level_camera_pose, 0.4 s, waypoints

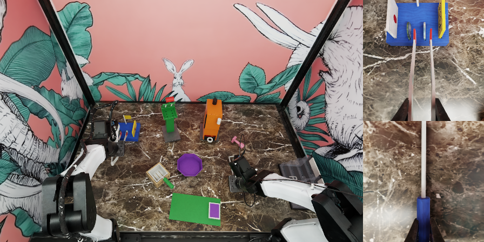R 255 867 366, -3 92 40, 100 1 5, 15. L -274 781 487, 0 85 52, 100 0 -1, 32. Camera 887, 1 77 64, 100 -2 0
R564717342497592540600501505015 L432695372500585552600500499032

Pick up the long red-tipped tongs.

R565718342500592540600500502000 L432695372500585552600500499030
